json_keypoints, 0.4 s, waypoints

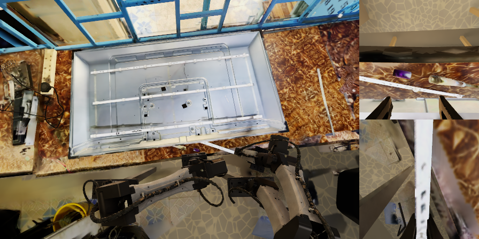R 130 -313 9, 8 21 -97, 94 -34 0, 14. L 140 -47 71, 31 2 -95, -10 100 -1, 57. Camera 150 -4 866, 20 2 -98, -2 -100 -2
{"right": {"points": [120.4, -337.9, 125.7, 114.0, -306.9, 8.7, 145.9, -318.4, 8.8]}, "left": {"points": [103.4, -50.3, 184.9, 136.6, -9.1, 70.5, 144.0, -85.6, 71.0]}}

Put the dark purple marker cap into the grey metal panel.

{"right": {"points": [117.5, -337.9, 124.1, 116.7, -309.0, 7.2, 135.2, -316.7, 6.9]}, "left": {"points": [109.0, -51.7, 169.8, 140.3, -7.8, 56.0, 147.5, -83.6, 54.3]}}
